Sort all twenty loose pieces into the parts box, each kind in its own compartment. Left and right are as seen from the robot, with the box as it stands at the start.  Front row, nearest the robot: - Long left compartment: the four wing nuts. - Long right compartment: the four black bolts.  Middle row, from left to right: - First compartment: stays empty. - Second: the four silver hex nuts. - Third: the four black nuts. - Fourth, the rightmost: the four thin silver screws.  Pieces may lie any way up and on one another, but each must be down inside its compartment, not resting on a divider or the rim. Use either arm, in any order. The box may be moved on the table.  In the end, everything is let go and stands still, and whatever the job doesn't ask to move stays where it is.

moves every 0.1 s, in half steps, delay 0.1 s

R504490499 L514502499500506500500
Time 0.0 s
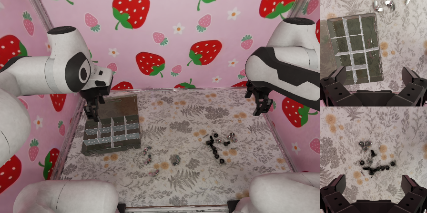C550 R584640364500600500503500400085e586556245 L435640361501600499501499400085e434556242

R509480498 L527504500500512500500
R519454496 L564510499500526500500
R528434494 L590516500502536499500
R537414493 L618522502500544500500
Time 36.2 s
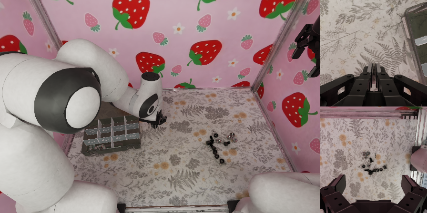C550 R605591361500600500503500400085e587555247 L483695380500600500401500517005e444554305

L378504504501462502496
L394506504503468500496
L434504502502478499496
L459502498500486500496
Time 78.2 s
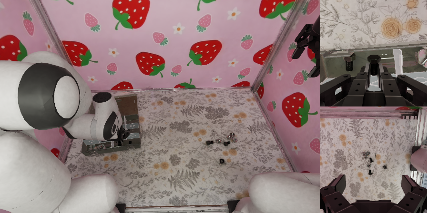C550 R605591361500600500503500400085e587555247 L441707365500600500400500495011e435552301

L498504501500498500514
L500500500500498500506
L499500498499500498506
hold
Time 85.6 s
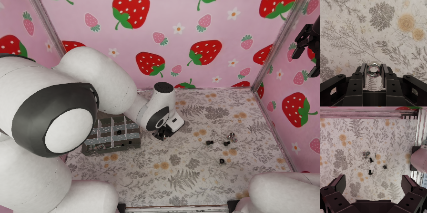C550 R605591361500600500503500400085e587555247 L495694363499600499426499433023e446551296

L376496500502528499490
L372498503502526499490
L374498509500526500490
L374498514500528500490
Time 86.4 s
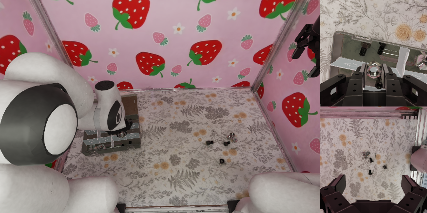C550 R605591361500600500503500400085e587555247 L442694369499600500405499469023e438549288

L391508551500524500490
L411512544499518498490
L451528529499512498490
L472538516500506500490
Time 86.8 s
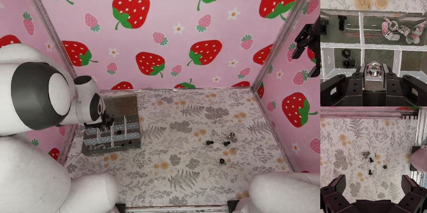C550 R605591361500600500503500400085e587555247 L421696378500600500401500483023e432551298

L492546503
L498542501
L497526502
L497516502
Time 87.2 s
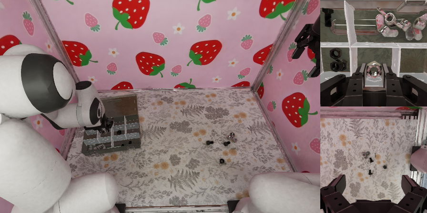C550 R605591361500600500503500400085e587555247 L419705379500600500401500485023e428554307

L498504501500500500514
L500500500500500500505
L498498501500500500505
hold
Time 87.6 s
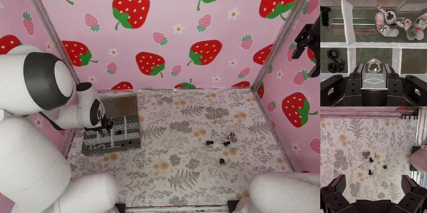C550 R605591361500600500503500400085e587555247 L419706379500600500401500485028e428555309

hold
hold
L499488498
L499474498
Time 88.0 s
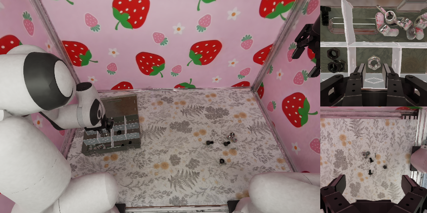C550 R605591361500600500503500400085e587555247 L419706379500600500401500485027e428554308

L513452498500496500500
L526440495500492500500
L563456491500482500500
L589478489500474500500
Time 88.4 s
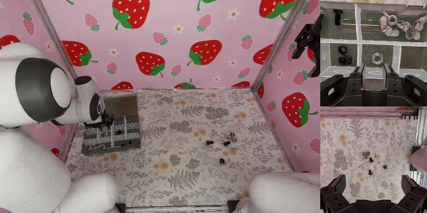C550 R605591361500600500503500400085e587555247 L422697379499600500402499480027e431551300

L620500488500466500500
L632500489502460499500
L638498487503458500500
L636498486501458502500
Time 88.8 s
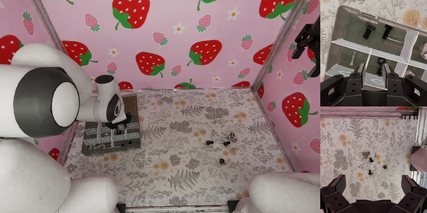C550 R605591361500600500503500400085e587555247 L447695377500600500411500455027e437551297

L634500485500458500500
L633500491500458500500
L633502491500458500500
L636502489500460500500
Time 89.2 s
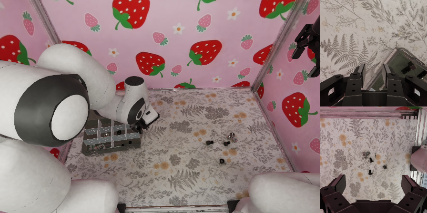C550 R605591361500600500503500400085e587555247 L476695374500600500430500429027e442551298

L636502489500458500500
L634502490498458501500
L633502491500458503500
L634500493500458503500
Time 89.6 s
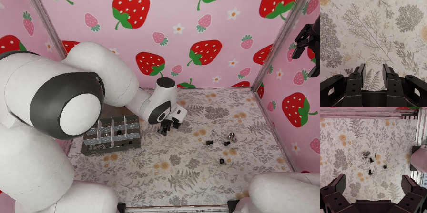C550 R605591361500600500503500400085e587555247 L505695371500600500456500410027e448555306

L634502490501460502500
L634504493500458500500
L633512491500458500500
L634518493501458502500
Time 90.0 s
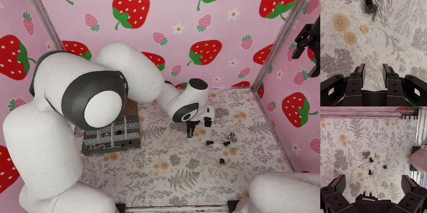C550 R605591361500600500503500400085e587555247 L533696368500600500486500401027e458561315

L621524495501464502500
L606528496501468502500
L567520500498478501500
L543512501501488502500
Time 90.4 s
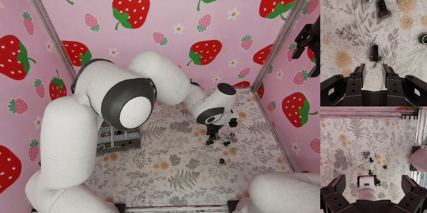C550 R605591361500600500503500400085e587555247 L557701366500600500512500401027e470571321

L515502504500494500500
L504500502
hold
hold
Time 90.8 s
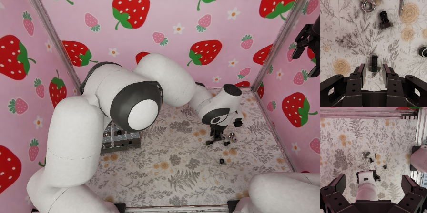C550 R605591361500600500503500400085e587555247 L561702366500600500516500401027e473574322

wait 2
L502514499500502500500
L500530497500504500500
L502550499500504500500
L501556502502504499500
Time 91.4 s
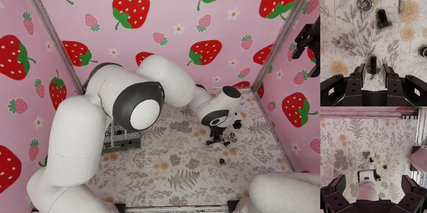C550 R605591361500600500503500400085e587555247 L561706366500600499514499401027e474575323

L501542504
L501530504
L501514504
L501510502
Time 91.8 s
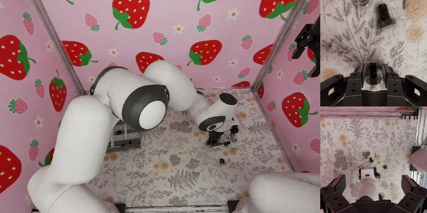C550 R605591361500600500503500400085e587555247 L561714366500600499512499401027e477579326

L501504502501500502473
L501500502501500502473
L500500503501500502475
L498502501500500500485
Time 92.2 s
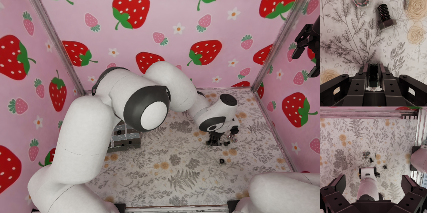C550 R605591361500600500503500400085e587555247 L561715366500600499512499401014e477580326

L498502501500500500487
L498502501500500500487
L498488501500500500487
L498476501
L490442500500504500490
L482416496500508500490
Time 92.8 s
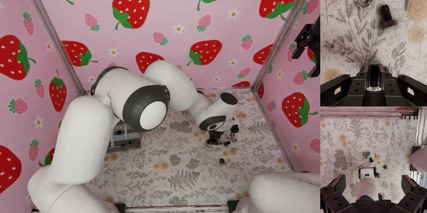C550 R605591361500600500503500400085e587555247 L561712367500600500512500401013e476578325

L445410493500520500490
L415424493498532501490
L382458493497542500490
L369478495499550498490
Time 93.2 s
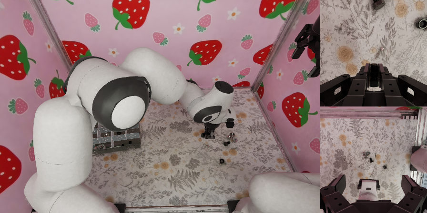C550 R605591361500600500503500400085e587555247 L548696366499600501493501400013e465566318

L361494491499552498490
L363496490499554498490
L365494493499554498490
L365496493499552498490
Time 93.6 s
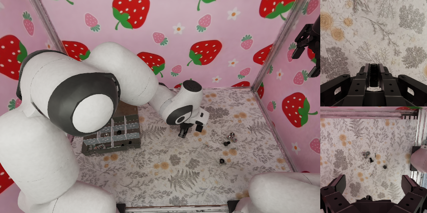C550 R605591361500600500503500400085e587555247 L519695366499600500454500411013e452556308

L364496494499554498490
L366496495499554498490
L366496495499554498490
L364496494502554499490
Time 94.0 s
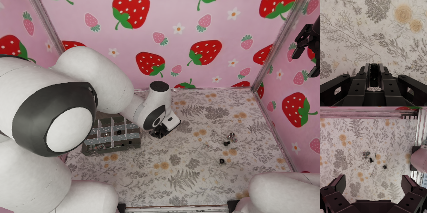C550 R605591361500600500503500400085e587555247 L491694365499600500423499436013e445551296

L362498495502554499490
L362498495500552500490
L387504499499544498490
L408510501500536497490
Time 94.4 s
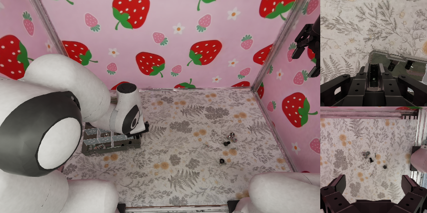C550 R605591361500600500503500400085e587555247 L462695365499600500404499471013e442549288

L449526498502522499490
L473540497500510500490
L496548501
L498548504
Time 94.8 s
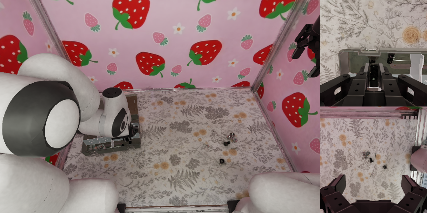C550 R605591361500600500503500400085e587555247 L452701364500600500401500485013e439550292

L498530504
L501518502
L500504503500500500514
L498500501500500500507
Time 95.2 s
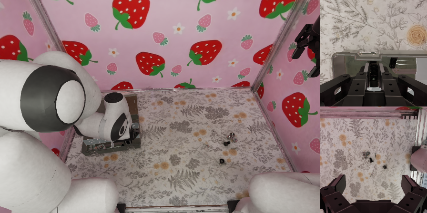C550 R605591361500600500503500400085e587555247 L452707364500600500401500485013e438552301

L498500501500500500507
hold
hold
hold
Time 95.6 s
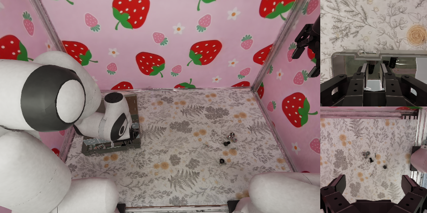C550 R605591361500600500503500400085e587555247 L452707364500600500401500485020e438552301

hold
hold
L500488500
L500474500
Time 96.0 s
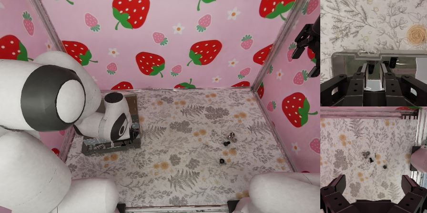C550 R605591361500600500503500400085e587555247 L452707365500600500401500485020e438551300

L509450498500498500500
L518436494500496500500
L550452493500490500500
L574474495500482500500
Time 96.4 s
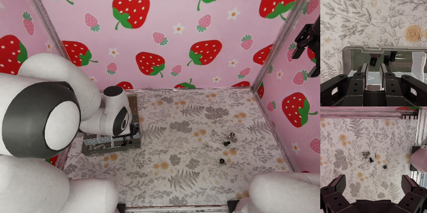C550 R605591361500600500503500400085e587555247 L454697365500600501402500482020e440549290

L608498497499476498500
L620500498499472498500
L626500499498470501500
L623500498498470501500
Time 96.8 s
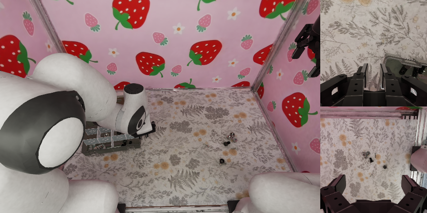C550 R605591361500600500503500400085e587555247 L476695364500600501406500465020e443550290

L623502501498470501500
L622502499500470500500
L622502499500470500500
L622500499500470500500
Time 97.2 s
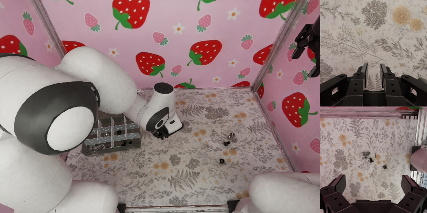C550 R605591361500600500503500400085e587555247 L502695364500600501417501445020e447553300

L623502501498470501500
L624504500500470503500
L623510501500470503500
L623518501501470502500
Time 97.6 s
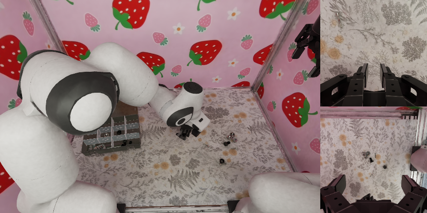C550 R605591361500600500503500400085e587555247 L528695364500600500431500427020e454559312

L608526502500474500500
L595530504500476503500
L562520503500484503500
L542510503501490502500
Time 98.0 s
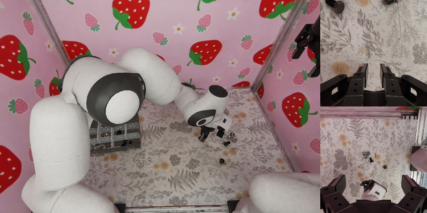C550 R605591361500600500503500400085e587555247 L549701364500600500446500416020e464567321

L513502500
hold
hold
hold
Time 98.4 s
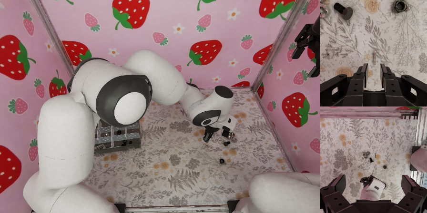C550 R605591361500600500503500400085e587555247 L553701364500600500449500414020e467570322

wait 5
L500516497500500500495
L500532497500502500495
L502550499
L501556502
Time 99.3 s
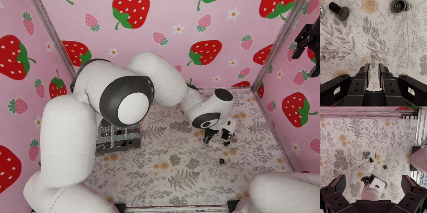C550 R605591361500600500503500400085e587555247 L553706363499600500448500414014e469572323

L502544503
L503532500
L502514503
L500508503
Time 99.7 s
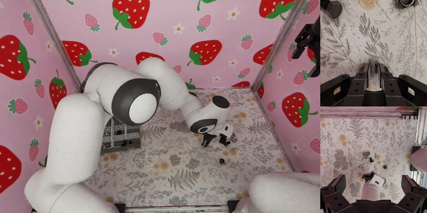C550 R605591361500600500503500400085e587555247 L553715363499600500448500414014e472576326

L501504502500500500485
L501502502500500500485
L503500500500500500488
hold
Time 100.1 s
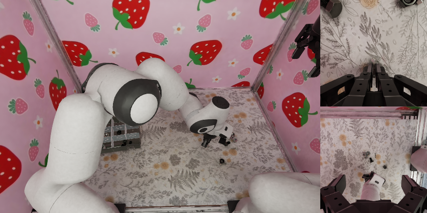C550 R605591361500600500503500400085e587555247 L553715364500600500448500414005e472576327

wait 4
L500488500
L500474500
L491440502
L481416502500504500496
L446414505499512498496
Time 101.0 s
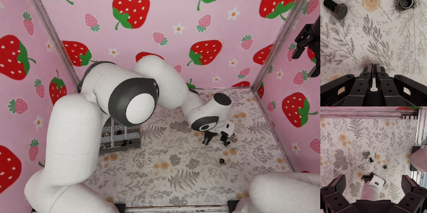C550 R605591361500600500503500400085e587555247 L552708364499600501448500415005e469573324

L423426507497518500496
L392458516497524500496
L380476520500530500496
L375494516499532498496
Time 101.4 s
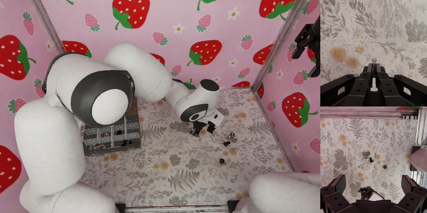C550 R605591361500600500503500400085e587555247 L535695368499600500436499424005e458562316

L376498517499532498496
L377498519499530498496
L380496520500530497496
L379496518500532497496
